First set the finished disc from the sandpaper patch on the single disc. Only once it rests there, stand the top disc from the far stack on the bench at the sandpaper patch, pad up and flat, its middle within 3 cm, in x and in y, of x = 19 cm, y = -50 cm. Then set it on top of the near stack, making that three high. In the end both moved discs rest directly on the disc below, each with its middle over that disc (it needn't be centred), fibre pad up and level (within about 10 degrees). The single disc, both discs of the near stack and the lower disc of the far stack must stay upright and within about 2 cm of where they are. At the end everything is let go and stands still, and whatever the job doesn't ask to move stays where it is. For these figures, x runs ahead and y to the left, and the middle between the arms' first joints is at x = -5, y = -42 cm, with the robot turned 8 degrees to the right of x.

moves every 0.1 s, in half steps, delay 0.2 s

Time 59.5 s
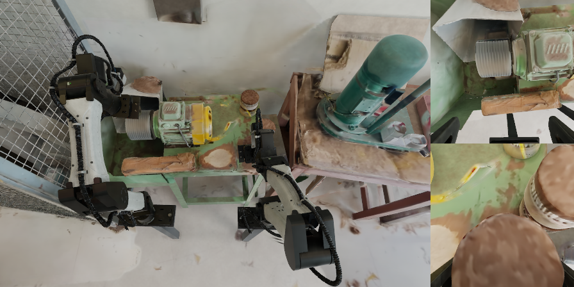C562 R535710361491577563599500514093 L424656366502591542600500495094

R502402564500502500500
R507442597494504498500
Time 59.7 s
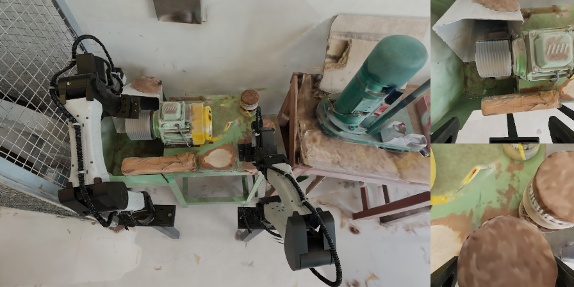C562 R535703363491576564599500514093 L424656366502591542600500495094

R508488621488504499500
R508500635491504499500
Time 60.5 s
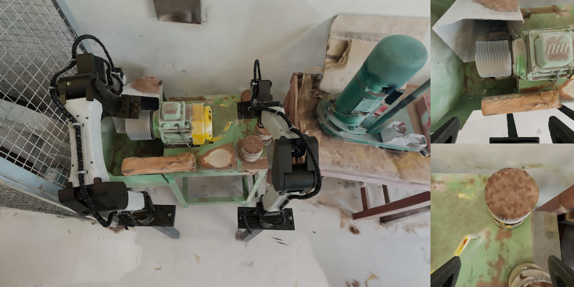C562 R536697406495579561600500507093 L424656366502591542600500495094

R510490574
R510498550
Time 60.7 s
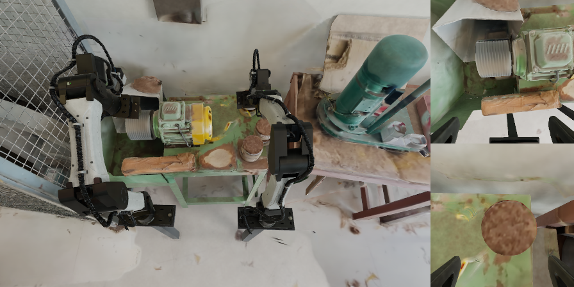C562 R536695417496577564600500507093 L424656366502591542600500495094

R509506518493502500500
R507506504493502500500
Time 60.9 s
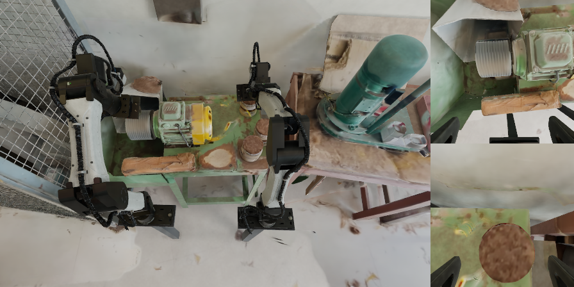C562 R536694423496575565600500506093 L424656366502591542600500495094

R507506497493502500500
R507504497493502500500
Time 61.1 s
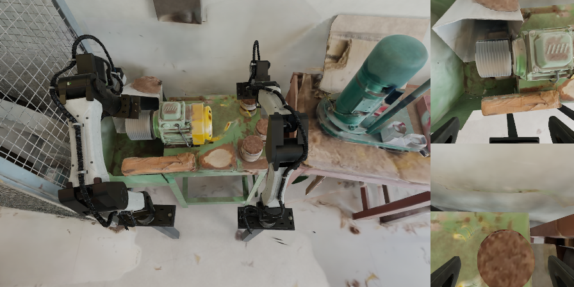C562 R536695423496576565600500506093 L424656366502591542600500495094

R507504497493502500500
R507504497493502500500
R507504497493502500500
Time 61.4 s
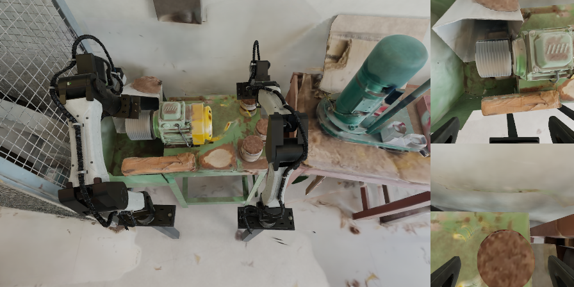C562 R537695423496576565600500506093 L424656366502591542600500495094

R504506498
R502504497
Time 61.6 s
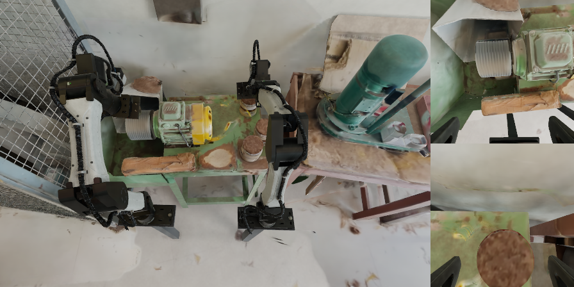C562 R537695423496577564600500506093 L424656366502591542600500495094

hold
hold
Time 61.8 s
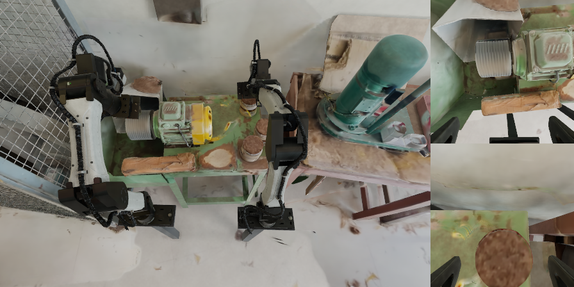C562 R537695423496578563600500505093 L424656366502591542600500495094

hold
R501498503
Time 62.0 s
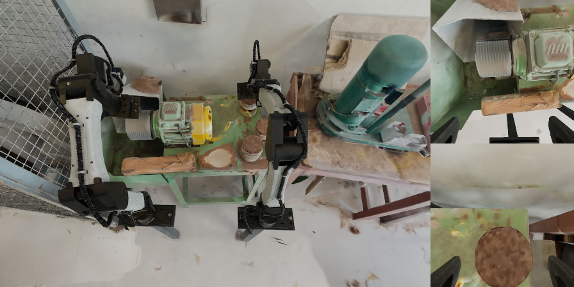C562 R537695422496578562600500505093 L424656366502591542600500495094

hold
hold
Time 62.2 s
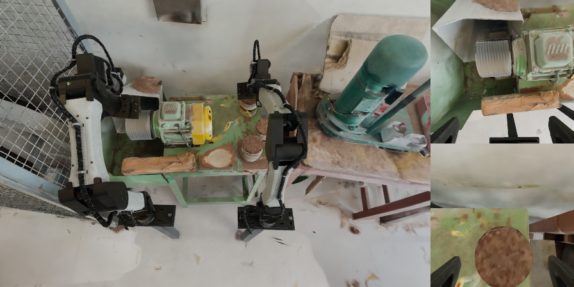C562 R537696422496579562600500505093 L424656366502591542600500495094

hold
R500514507
R499528509
R499556509
R499574509
R499582504
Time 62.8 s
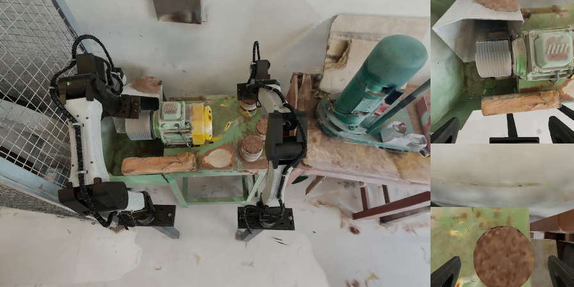C562 R537698423496579561600501505093 L424656366502591542600500495094

R499580504
R500552507507500500500
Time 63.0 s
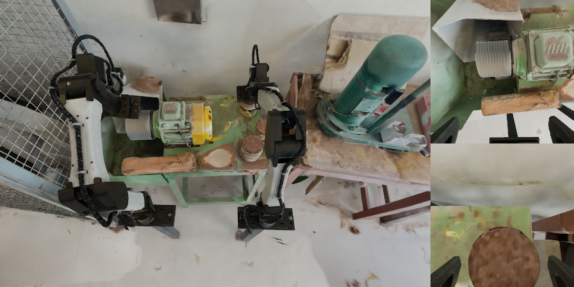C562 R537705423497580560600501505093 L424656366502591542600500495094

R499528509510500499500
R499510509510500499460
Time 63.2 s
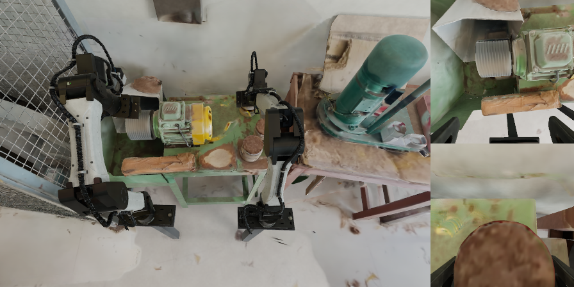C562 R537711422497581559600501505093 L424656366502591542600500495094

R498506506509498501460
R499510502507498500460
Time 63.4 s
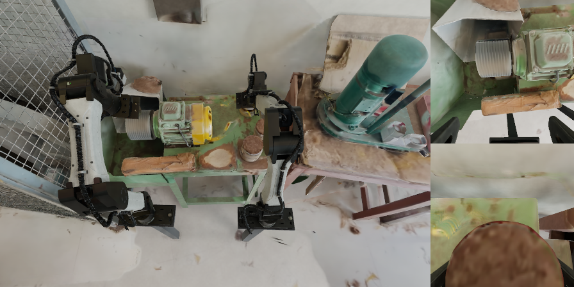C562 R537711423496579561600501505083 L424656366502591542600500495094

R500510500504498501460
R500510500506500499460
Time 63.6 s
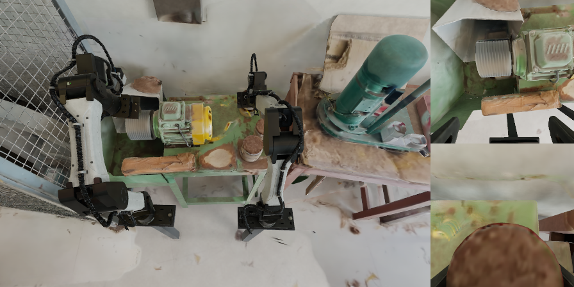C562 R537711423496579561600501505083 L424656366502591542600500495094

R499490494
R496468488
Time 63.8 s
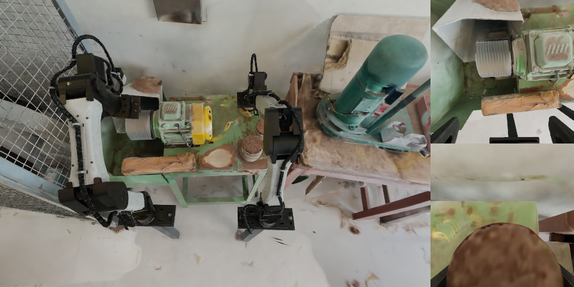C562 R537711424496578563600501505083 L424656366502591542600500495094

R479450442498496499490
R463432401498492499490
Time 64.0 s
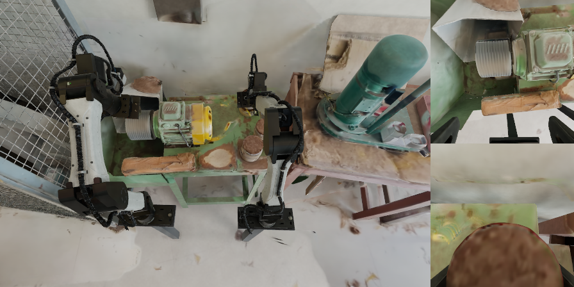C562 R537711424496578563600501505084 L424656366502591542600500495094

R449418362500484500490
R432408350504476501490
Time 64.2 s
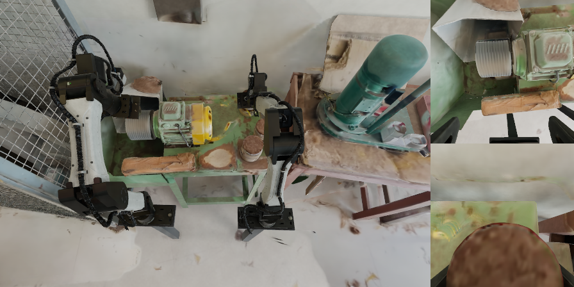C562 R536709415496579561600501506084 L424656366502591542600500495094

R427420347504472501490
R428438343501468498490
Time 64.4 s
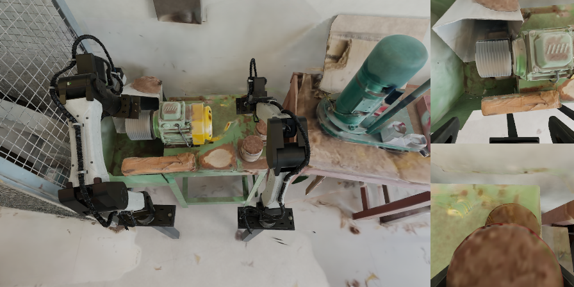C562 R532703407493578562599501510084 L424656366502591542600500495094

R423460339498466499490
R418472339497466498490
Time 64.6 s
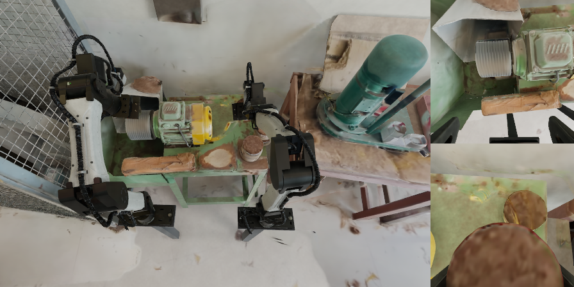C562 R525697393488576563598501518084 L424656366502591542600500495094

R410492340497466498490
R408506346497468498490
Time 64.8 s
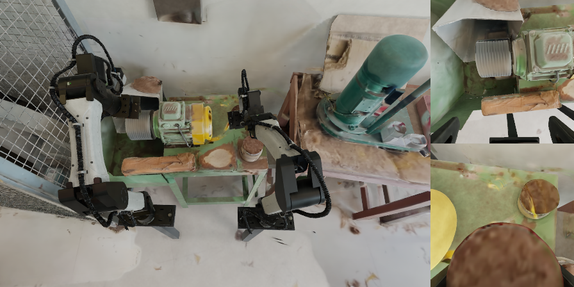C562 R520695384483576562597501526084 L424656366502591542600500495094

R424548366495476497490
R440580389496482495490
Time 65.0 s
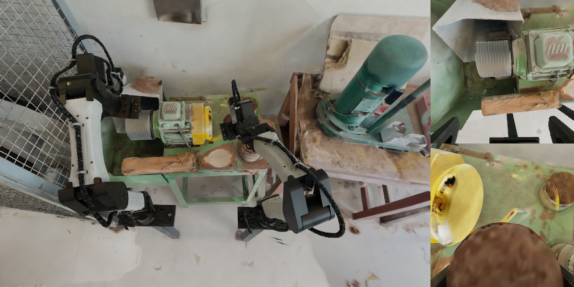C562 R510695371474576560593501538084 L424656366502591542600500495094

R469598431498494496490
R481586471507502500490
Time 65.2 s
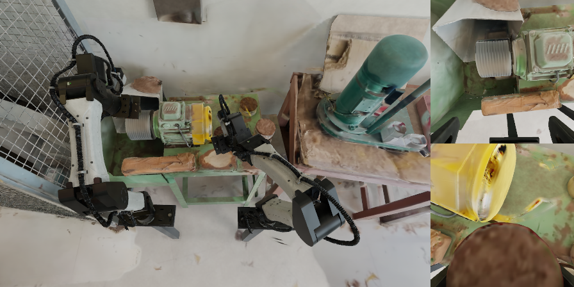C562 R504703360471580553589501546084 L424656366502591542600500495094

R487550505516508506490
R487526520519508508490
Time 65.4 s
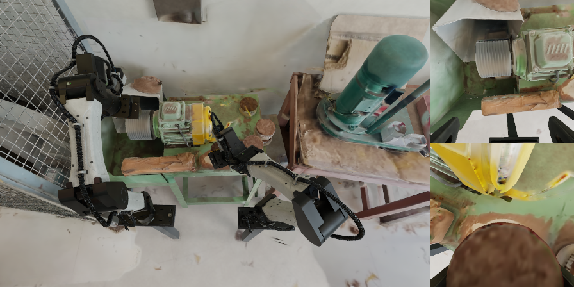C562 R503713353473583549588501548084 L424656366502591542600500495094

R482496524519504511490
R484484523518502510490
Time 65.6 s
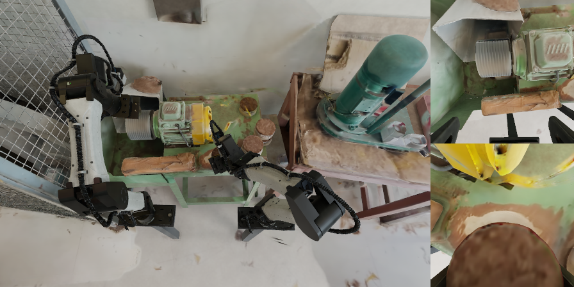C562 R503719353474583550589500546084 L424656366502591542600500495094

R488480518514502507490
R493486510509502504490
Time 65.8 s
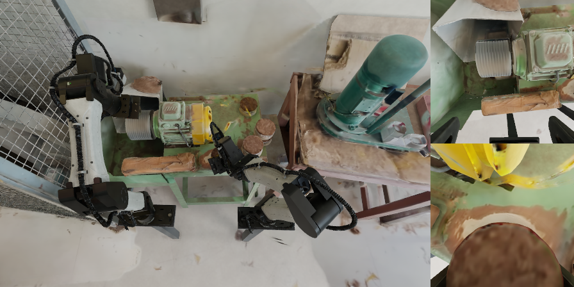C562 R502718354472580552589501546084 L424656366502591542600500495094

R497490505509502501490
R498492503507502500490
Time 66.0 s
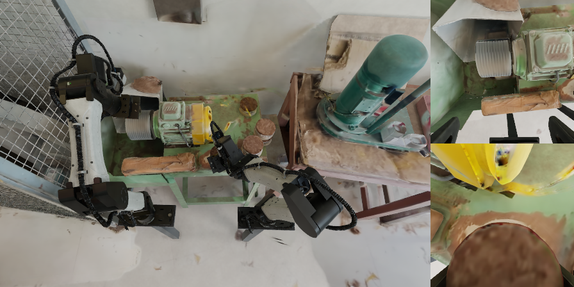C562 R502718355471579554589501545084 L424656366502591542600500495094

R498492503
R498492503
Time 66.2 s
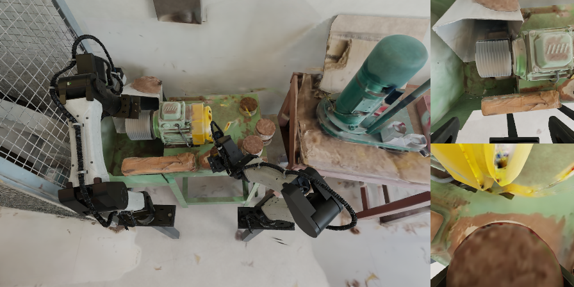C562 R502718355472579555589501545084 L424656366502591542600500495094

R498492503
R499494502
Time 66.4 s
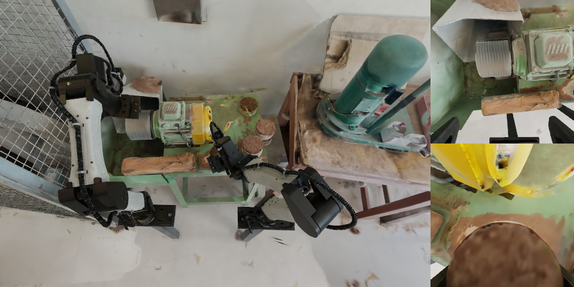C562 R501717356472578556589500545084 L424656366502591542600500495094

R497494501
R500494500
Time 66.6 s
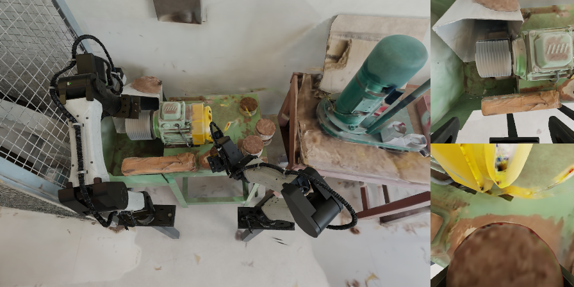C562 R501717356472578556589500545084 L424656366502591542600500495094

R500496500
hold
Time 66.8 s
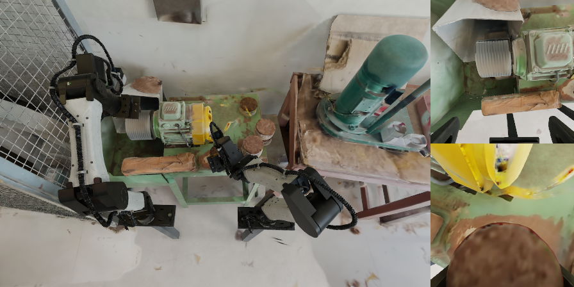C562 R501717356472578556589500545084 L424656366502591542600500495094

hold
hold
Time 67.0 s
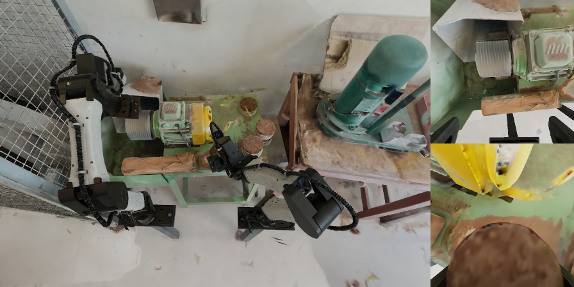C562 R501716356472577557589500545084 L424656366502591542600500495094

hold
R500510500
R499518502
R499528502
R498538503
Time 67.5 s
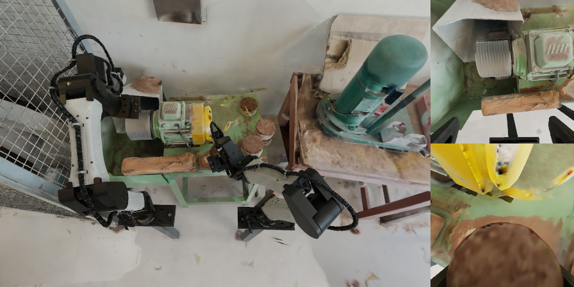C562 R501717356471577557589500545084 L424656366502591542600500495094

R498540503
R497532505
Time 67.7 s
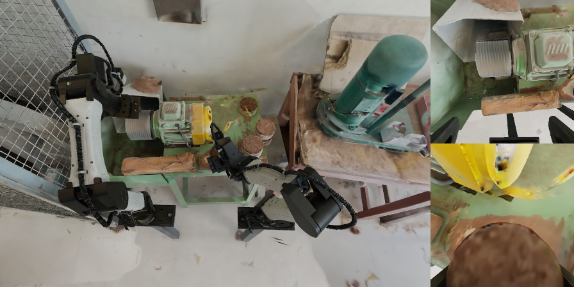C562 R501720356472577557589500545084 L424656366502591542600500495094

R496518507
R494512506
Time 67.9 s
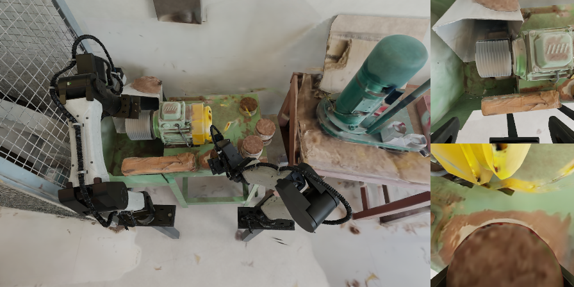C562 R502723355472578556589500545084 L424656366502591542600500495094

R497508505500500500514
R499510502498500499512
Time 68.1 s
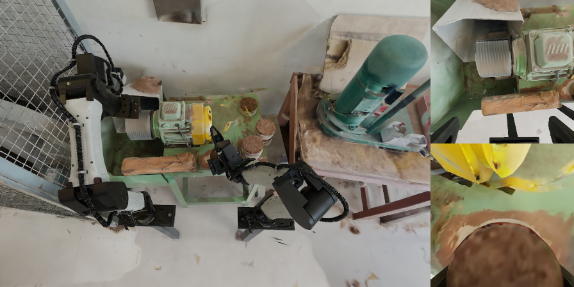C562 R501723356471577557589500545084 L424656366502591542600500495094

R500510500498500499510
R501512498
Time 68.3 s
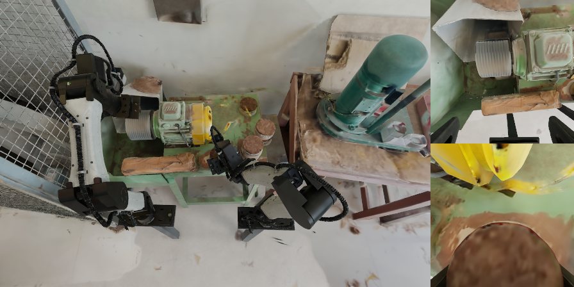C562 R501723356471577557589500545093 L424656366502591542600500495094

R502512497
R502510497
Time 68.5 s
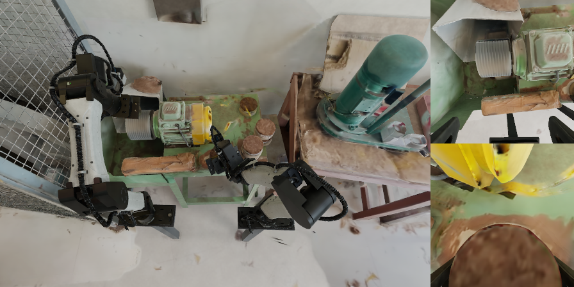C562 R501723357471576558589500545093 L424656366502591542600500495094

R502506497
R502504497
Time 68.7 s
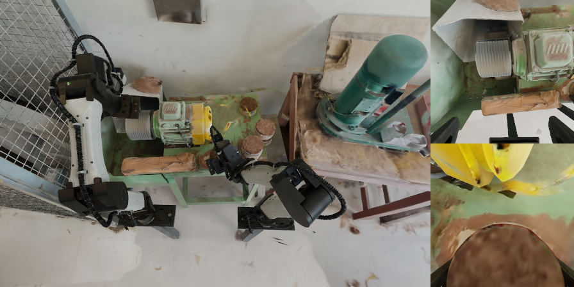C562 R501724356471577557589500545093 L424656366502591542600500495094

R501504498
hold
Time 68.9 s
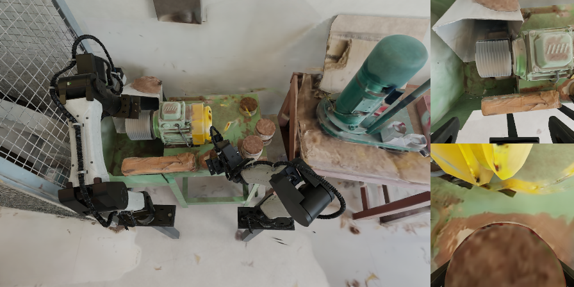C562 R501724356472577557589500545093 L424656366502591542600500495094

hold
hold
hold
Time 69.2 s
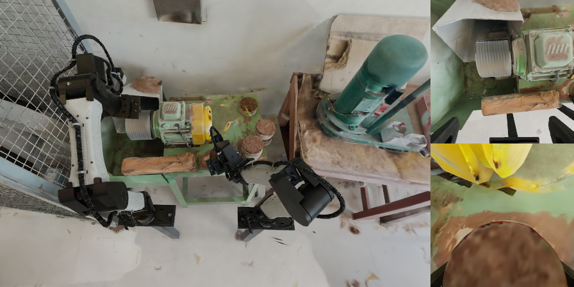C562 R501724356472577557589500545093 L424656366502591542600500495094

hold
R500500500500500500460
R500500500500500500460
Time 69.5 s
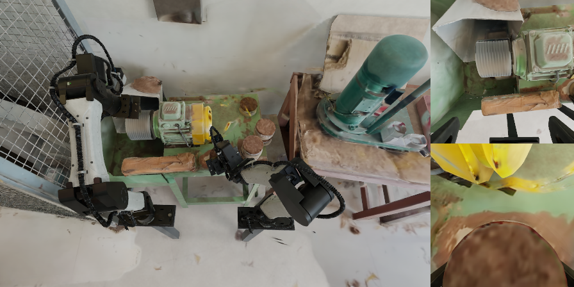C562 R501724356472577557589500545089 L424656366502591542600500495094

R500500500500500500460
R500500500500500500460
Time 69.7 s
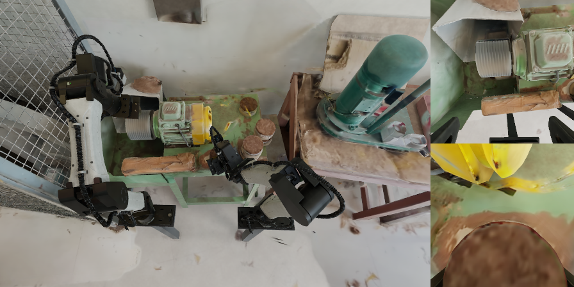C562 R501724356472577557589500545084 L424656366502591542600500495094

R500500500500500500460
R500478500
